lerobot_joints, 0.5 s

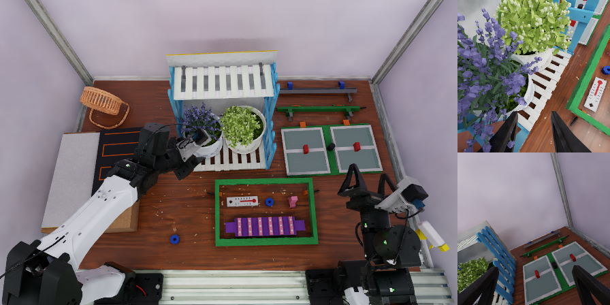R joints 1 11 20 -10 9 24, 234 -324 262, 99 -13 -1, -12 -91 -40, 93. L joints -22 82 56 -18 20 30, 345 99 158, 48 -57 -66, -83 -53 -15, 43. Camera 9 11 875, 42 0 -91, -2 -100 -1
{"right_j1.pos": 0.9, "right_j2.pos": 10.6, "right_j3.pos": 19.9, "right_j4.pos": -10.0, "right_j5.pos": 9.1, "right_j6.pos": 23.9, "right_grip.pos": 100, "left_j1.pos": -22.0, "left_j2.pos": 82.0, "left_j3.pos": 55.8, "left_j4.pos": -17.9, "left_j5.pos": 19.8, "left_j6.pos": 30.1, "left_grip.pos": 46}

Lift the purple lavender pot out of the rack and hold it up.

{"right_j1.pos": 0.9, "right_j2.pos": 10.6, "right_j3.pos": 19.9, "right_j4.pos": -10.0, "right_j5.pos": 9.1, "right_j6.pos": 23.9, "right_grip.pos": 100, "left_j1.pos": -21.9, "left_j2.pos": 82.3, "left_j3.pos": 56.3, "left_j4.pos": -15.9, "left_j5.pos": 19.7, "left_j6.pos": 30.3, "left_grip.pos": 47}
